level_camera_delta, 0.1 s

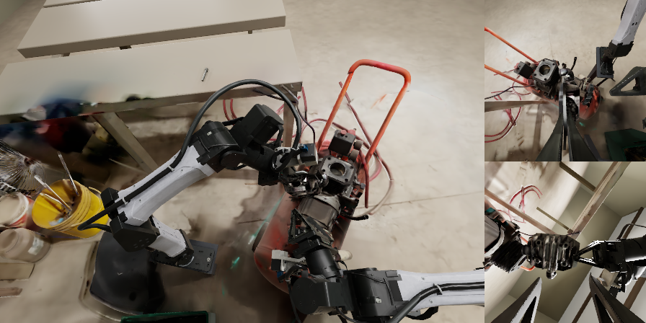R 89 596 177, -23 17 96, -56 -83 2, 64. L 73 570 285, 68 73 0, -9 8 -99, 4. Camera 1343, -8 87 49, 100 9 0

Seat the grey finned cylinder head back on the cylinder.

R505500504501500494501 L496473483499507489496
